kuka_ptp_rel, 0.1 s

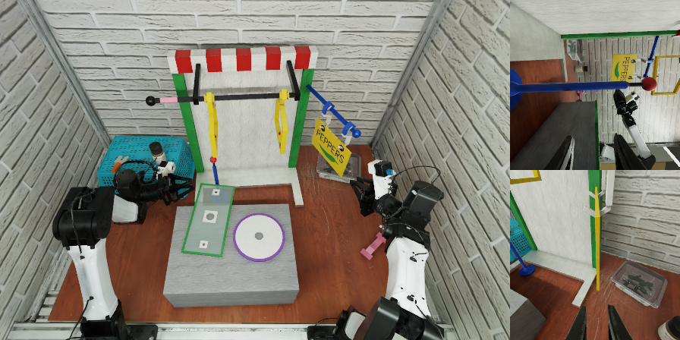R joints -29 66 45 -3 -53 -20, 350 -345 269, 87 43 -26, 45 -89 0, 19. L joints 3 125 55 69 78 -88, 428 158 141, 25 -97 0, -2 0 100, 36. Camera -115 -57 903, 62 0 -78, 0 -100 1

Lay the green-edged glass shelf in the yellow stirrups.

R: GRIP(20.5)
L: PTP_REL {A1 -0.02, A2 0.11, A3 -0.11, A4 0.23, A5 0.02, A6 -0.19}
L: GRIP(35.6)
